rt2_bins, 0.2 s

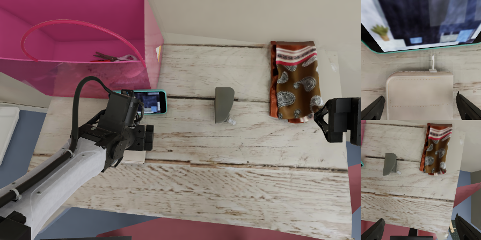R 278 -253 311, 46 6 -88, 10 -100 -1, 92. L 320 164 33, 40 0 -92, -2 -100 -1, 92. Camera 103 16 701, 37 2 -93, 5 -100 0

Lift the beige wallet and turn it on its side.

0 128 128 128 128 128 128 0 128 128 124 128 128 128 0
